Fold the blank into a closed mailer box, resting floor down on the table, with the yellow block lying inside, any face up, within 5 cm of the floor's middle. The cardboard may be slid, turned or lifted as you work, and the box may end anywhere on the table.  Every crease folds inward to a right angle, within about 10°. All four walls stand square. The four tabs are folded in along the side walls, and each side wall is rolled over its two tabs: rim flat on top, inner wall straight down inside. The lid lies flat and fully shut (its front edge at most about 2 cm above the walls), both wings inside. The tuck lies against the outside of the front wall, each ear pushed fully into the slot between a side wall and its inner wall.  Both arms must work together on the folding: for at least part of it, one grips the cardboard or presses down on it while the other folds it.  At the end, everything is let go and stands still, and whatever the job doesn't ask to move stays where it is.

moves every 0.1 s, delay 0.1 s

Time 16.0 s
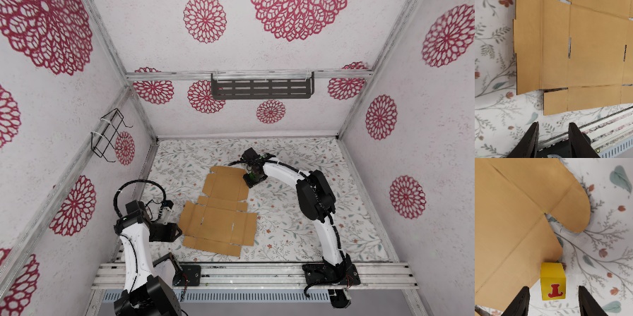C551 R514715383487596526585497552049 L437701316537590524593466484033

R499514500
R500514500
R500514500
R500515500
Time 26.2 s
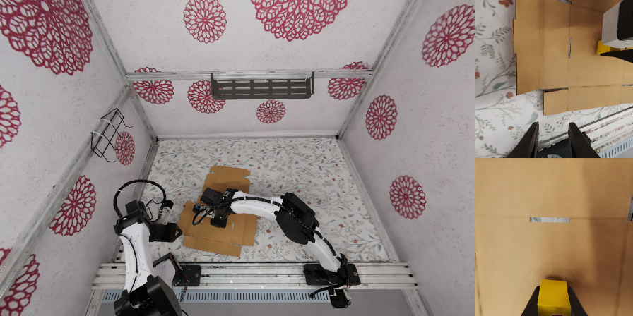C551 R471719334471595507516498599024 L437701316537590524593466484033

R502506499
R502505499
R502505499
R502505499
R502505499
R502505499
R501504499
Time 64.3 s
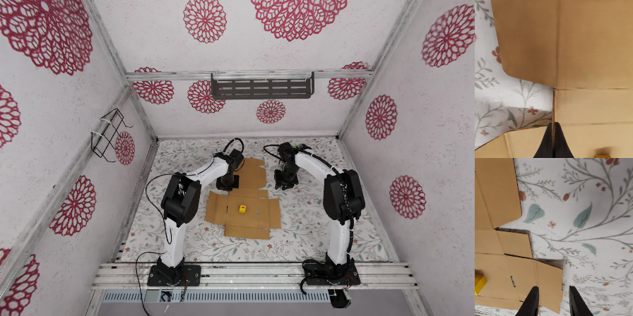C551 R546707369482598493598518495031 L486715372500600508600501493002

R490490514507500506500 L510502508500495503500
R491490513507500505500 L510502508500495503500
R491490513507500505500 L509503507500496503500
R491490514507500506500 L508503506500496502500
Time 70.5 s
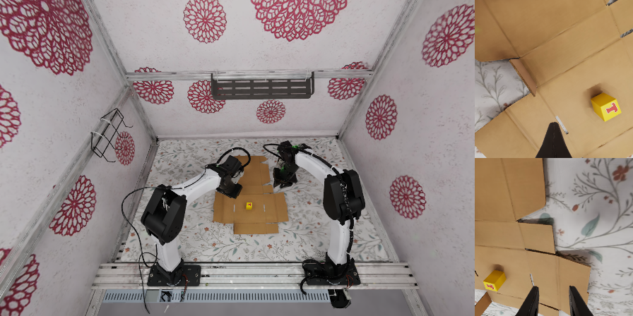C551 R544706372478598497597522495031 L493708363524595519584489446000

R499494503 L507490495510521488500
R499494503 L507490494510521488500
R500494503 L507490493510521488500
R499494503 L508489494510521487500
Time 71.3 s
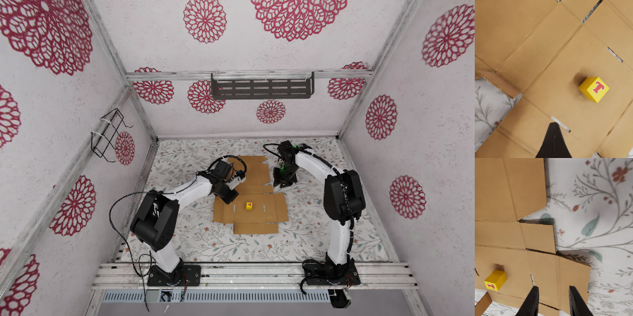C551 R544706372478597498597522496031 L494709359543589517560486421000

R499496502 L508488491511522487500
R500496502 L508488491511522487500
R500496502 L508489490511522487500
R500496502 L507489490511522486500
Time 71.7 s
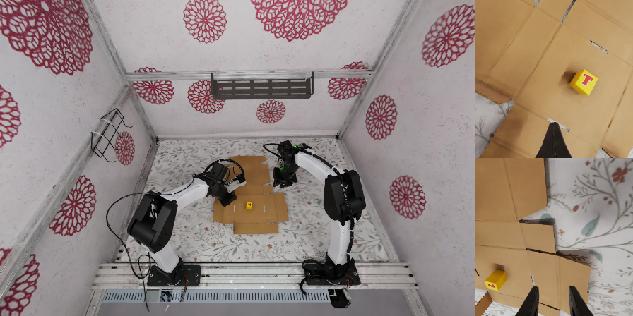C551 R544705372478597498597522496031 L494710357552585514545487412000

R500496502 L507489489510522486500
R500496502 L507488489510522486500
R500497502 L507488488511522486500
R500498502 L507490486510522487500
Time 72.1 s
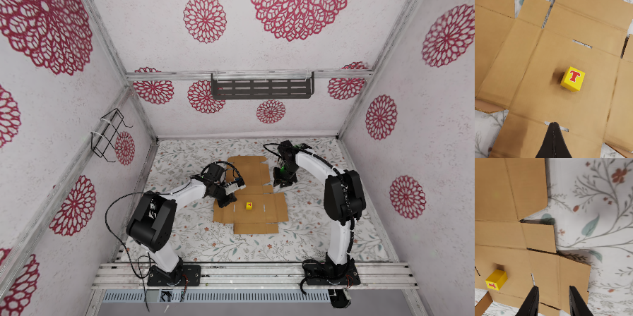C551 R544705372478597498597522496031 L495709355560580509529489405000

L506492485510522487500
L506491486509522487500
L505494485508521487500
L504495487506516489500
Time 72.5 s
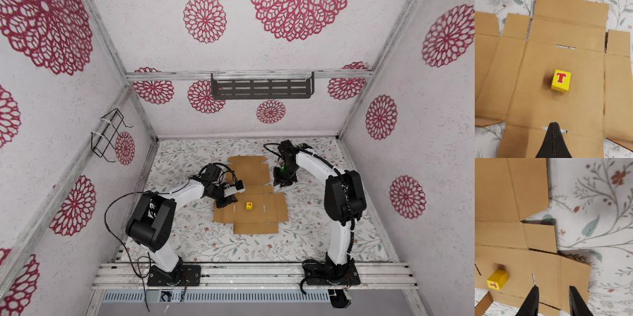C551 R544704372477597499597523496031 L496708354567574504511496401000

L503498487503512491500
L503499488501508493500
L502499489499506494500
L501500490499505494500
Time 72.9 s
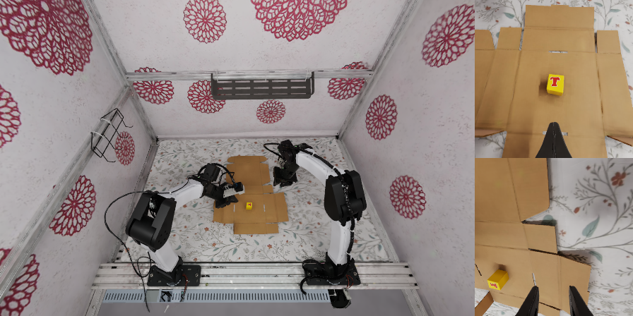C551 R544704372477597499597523496031 L496707353570572502502500400000

L501500490498504495500
L501500491498504495500
L501500491498503495500
L501500491498503495500
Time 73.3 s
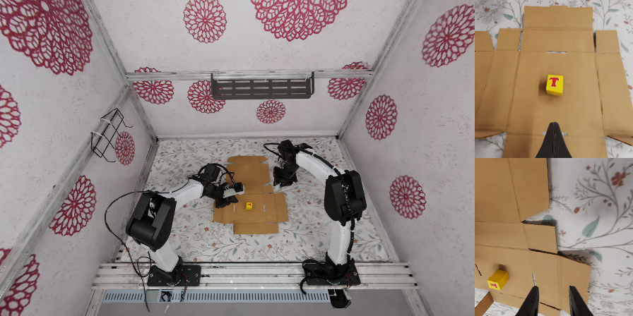C551 R544704372477597499597523496031 L496707353570571501502500400000

L501499491498503495500
L501499491498503495500
L501499491498503495500
L501499491498503495500
L501499491498503495500
L501499492499503495500
L501498495500502496500
L501497498501502497500
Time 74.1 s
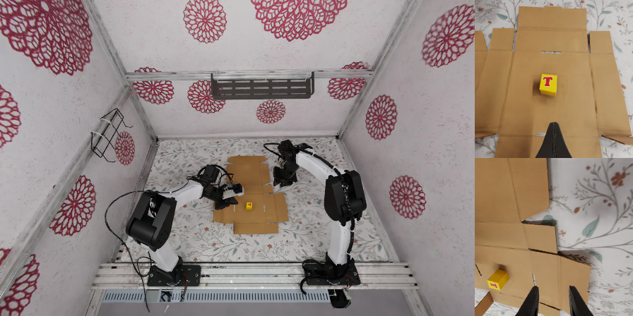C551 R544704372477597499597523496031 L496708350572570498500498400000

L502496501502501498500
L501496501
L501497501
L501497501
L501497501
L501497501
L501497501
L501497501
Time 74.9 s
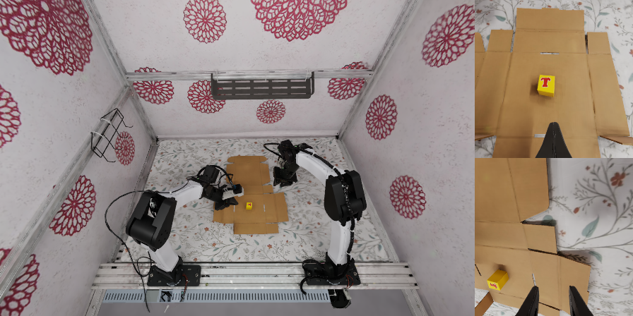C551 R544704372477597499597522496031 L496708350573569498499498400000

L501497501
R495499505503499503500 L500497500
R486495516509499508500 L500498500
R482493520512499510500 L500498500
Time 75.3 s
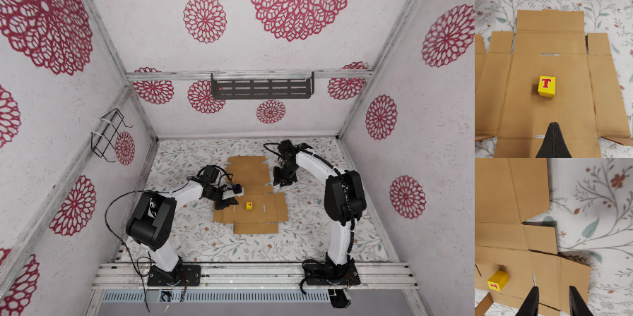C551 R543704373477597501597523496031 L497708350573568498499498400000

R485494515509499509500 L500497500
R490496506505499506500 L500497500
R495498500502499504500 L500498500
R497499497500499503500 L500497500
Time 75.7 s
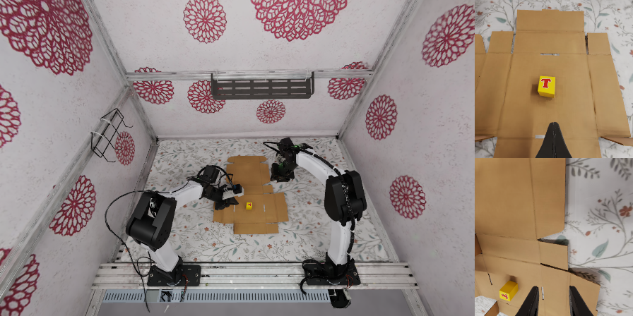C551 R540703379471595510596529499031 L497708350573568498499498400000

R498500495499499503500 L500498500
R498500494 L500498500
R497500494 L500498500
R498500494 L500497500
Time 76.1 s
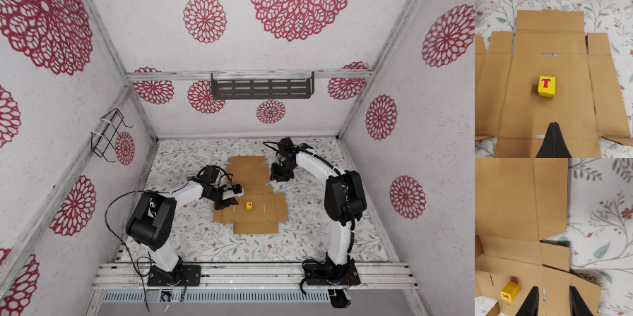C551 R540703379471595510596530499031 L497708350573568498499498400000

R498500495 L500497500
R498500495 L500497500
R498500494 L500497500
R498500494 L500497500
R498500495 L500498500
R498500495 L500498500
R498500495
R498500494
R498500494
R498500495
R498499496
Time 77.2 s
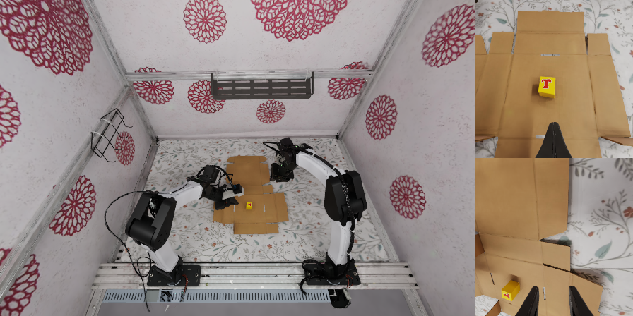C551 R540703379470595510595530499031 L497707350573568498499499400000

R499499496
R499499496
R500512497 L501512502
R500524498 L502524504
R500523498 L502524504
R500525501 L502530505
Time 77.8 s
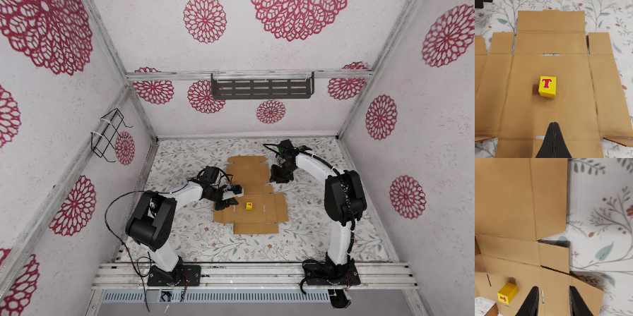C551 R540706378470595509595530499031 L497709350574568499499500400000

R499525503 L502529506
R500530502 L502528507
R501529500 L502524505
R500528500 L501520504
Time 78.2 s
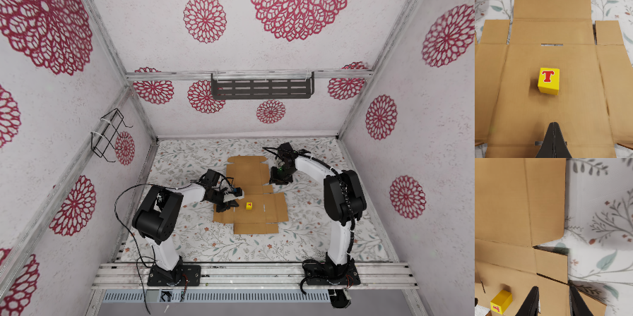C551 R540710379469594511595531500031 L497716351573568499499499400000

R500526498 L501517503
R500524498 L500516502
R500524497 L500516501
R500524496 L500516500
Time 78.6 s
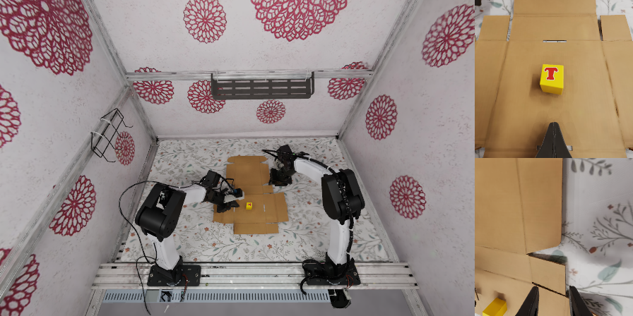C551 R539714380469594512595531500031 L498719352574567499499501400000

R500525495497500500500 L499516500
R500524495497500500500 L499516499
R500520495497500500500 L499514499
R500517496497500500500 L499512499
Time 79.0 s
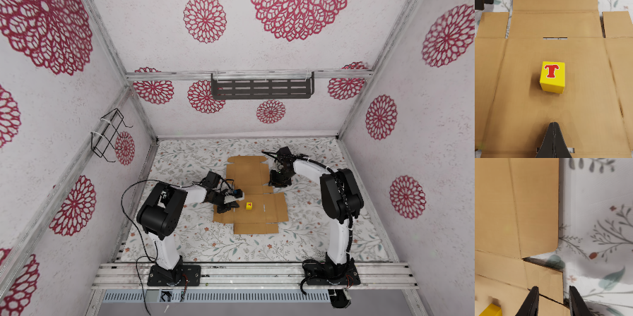C551 R539717380469594513595532500031 L498720352574567500499501400000

R500516495496500500500 L499511499
R500516494496500500500 L499511499
R500516494496500499500 L499511499
R500516494496499499500 L499511499497500501500
R501516494495500499500 L499511499497500501500
R502516494495500499500 L499511499497500501500
R502515494496500499500 L499511499
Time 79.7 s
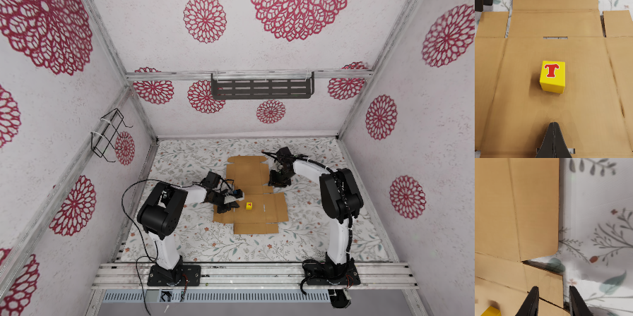C551 R539717380468594513595532501031 L498721352574567500499501400000

R501514494496500500500 L499511499
R501513494496500500500 L499509499
R501513494496500500500 L500506500
R500513494496500500500 L499506500
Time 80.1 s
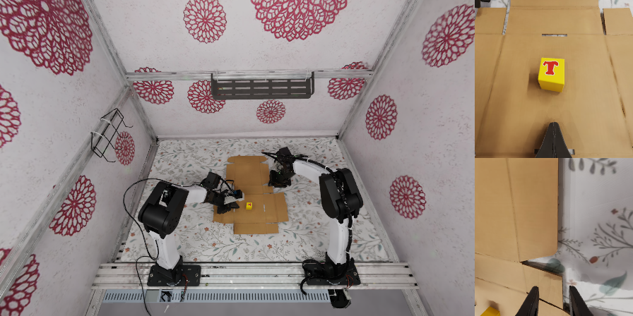C551 R539718380468594513595532500031 L498722352574567499499500400000

R500513494496500500500 L499506500
R500513494496500500500 L499506500
R500513494496500500500 L499506500
R500513494496500500500 L500506500
R501513494496499500500 L500506500
R501510495497500500500 L499506500
R500505497 L499506500
R500502498 L499506500
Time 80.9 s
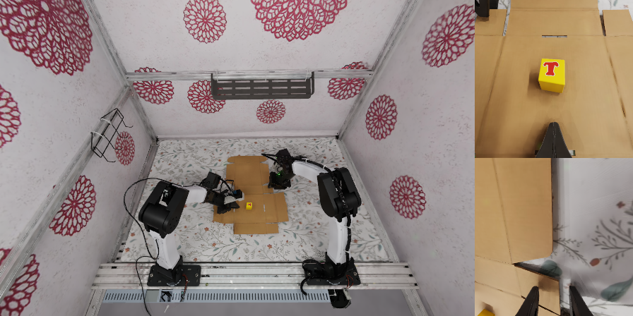C551 R539720379469594510595532500031 L498722352575566498498500400000

R500502499 L499506500
R500502499 L499506500
R500502499 L499506500
R500502498 L498506500499499503500
R500502499 L498506499499499503500
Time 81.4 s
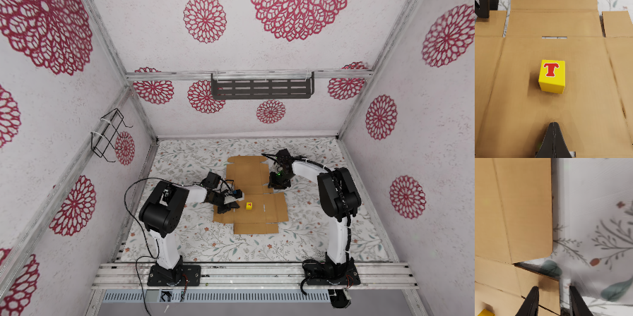C551 R539720379469594510595532500031 L498722352575566498498499400000

R500502498 L497506499500499503500
R500502498 L497506499500499503500
R500502498 L497506499499499503500
R501502498 L497506499499499503500
R498502498 L499504500500499502500
R494502498 L500502500500500500500
R491502498 L500502500
R490502499 L500502500
R491502499 L499502500
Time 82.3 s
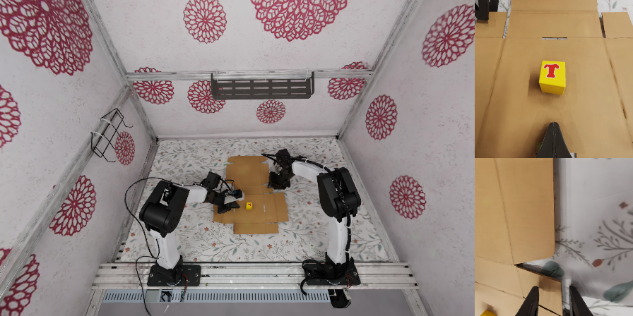C551 R538720379468594510595532499031 L498722352576565498498499400000

R494502500 L499502500
R495498500 L499502500
R495495500 L499502500
R492492500 L499502500
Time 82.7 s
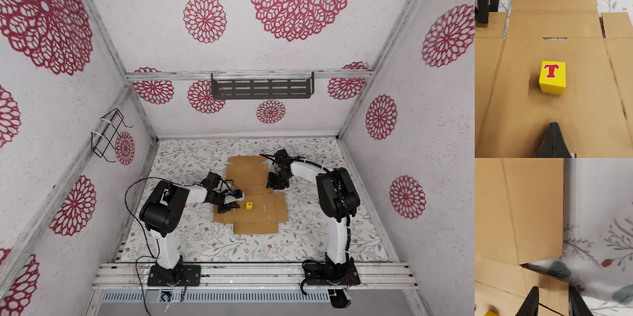C551 R537720379468594510595532499031 L498722352576565498498499400000

R491488501 L499502500
R489486501500499495500 L499502500
R486485500500499492500 L499502500
R484486500500499488500 L499502500
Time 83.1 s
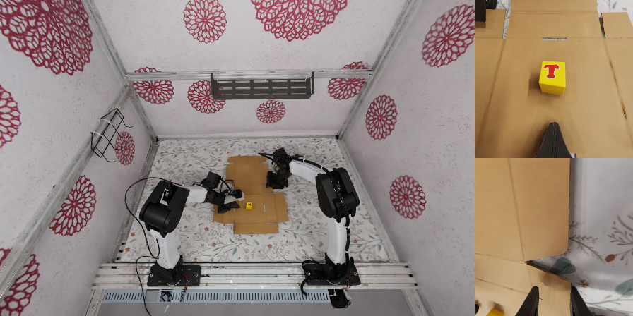C551 R536718379471595510596529498031 L498722353576565498498499400000

R482487497499499486500 L499502499
R482491495499499483500 L499502499
R488494493498500481500 L499502499
R500497494498502484500 L499502499
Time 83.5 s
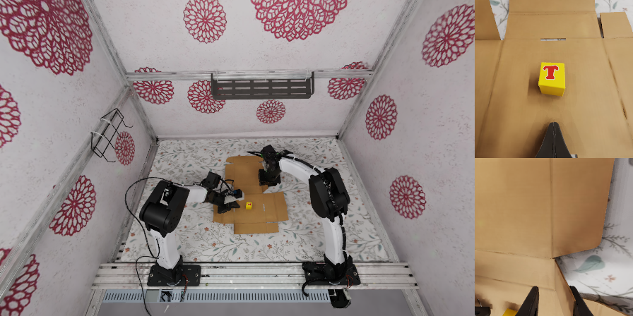C551 R527714379481598510598519502031 L498722353576565498498500400000

R504498496498503485500 L499502499
R504499496498503487500 L499502499
R501498499499502488500 L499502499
R501498498500501490500 L499502499
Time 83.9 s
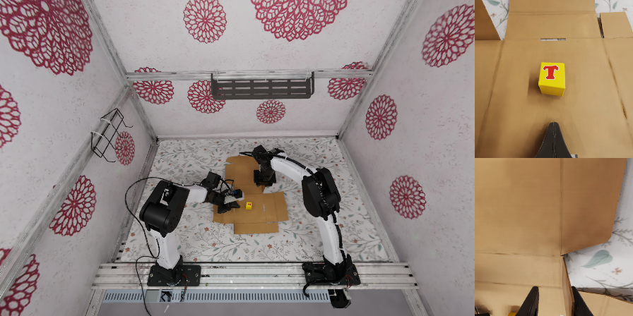C551 R525715379491599508600509501031 L498722353576565498498500400000

R506497497500501490495 L499502499
R511496497500501491495 L499501499
R514496499500501490500 L500501498
R514496500501501490500 L500501499
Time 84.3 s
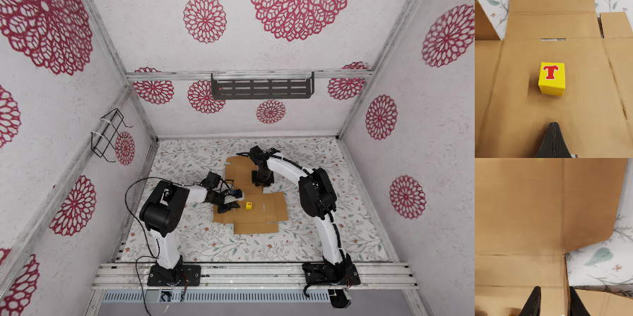C551 R525715378497600508600503501027 L498722353576565498498500400000

R512496501501501492495
R509497500501500494495
R507496500501500495492
R506497500501500495492
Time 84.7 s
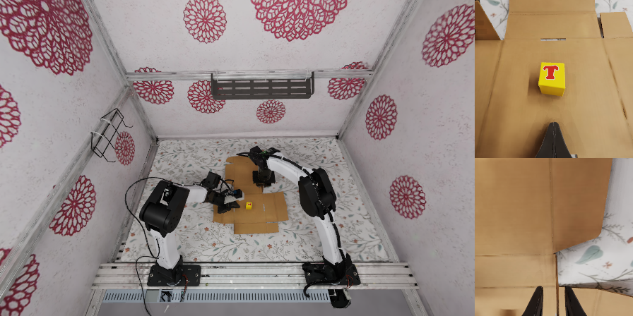C551 R527715378501600508600499500021 L498722353576565498498500400000

R506497500501500496492
R505497500501500496493
R505497500500500496494
R505497500500500496495
